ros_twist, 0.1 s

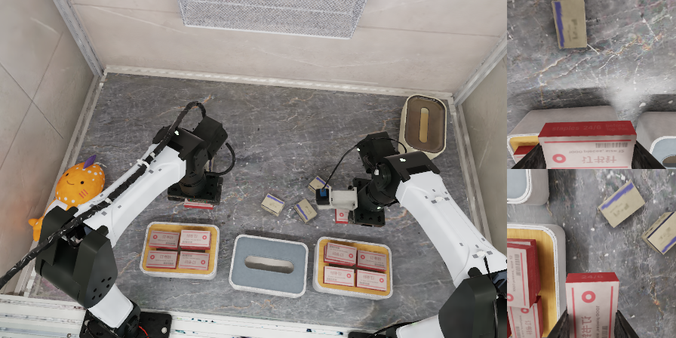R 280 -193 129, 0 14 -99, 100 -1 0, 38. L 284 168 129, 1 1 -100, -1 -100 -1, 68. Camera -25 29 917, 45 2 -89, 9 -100 2

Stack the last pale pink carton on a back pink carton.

right_twist: {linear: {x: -0.117, y: -0.073, z: 0.005}, angular: {x: 0.00, y: 0.03, z: -0.03}}
right_gripper: {position: 0.021}
left_twist: {linear: {x: -0.078, y: 0.074, z: 0.003}, angular: {x: 0.05, y: -0.02, z: 0.02}}
left_gripper: {position: 0.052}
